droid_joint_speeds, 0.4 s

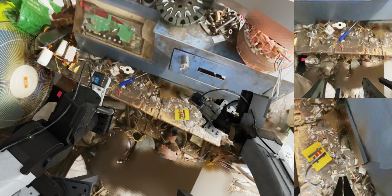R joints -6 88 39 -16 -28 -65, 317 -184 45, 42 42 -80, 86 -47 20, 4. L joints -29 62 42 -36 -9 -13, 259 118 138, 57 -13 -81, -23 -97 0, 63. Camera 135 -30 708, 28 5 -96, 16 -99 0

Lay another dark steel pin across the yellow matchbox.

[0.31, -0.16, -0.18, 0.29, 0.41, 0.99, 0.99, 0.00, 0.00, 0.00, 0.00, 0.00, 0.00, 0.31]
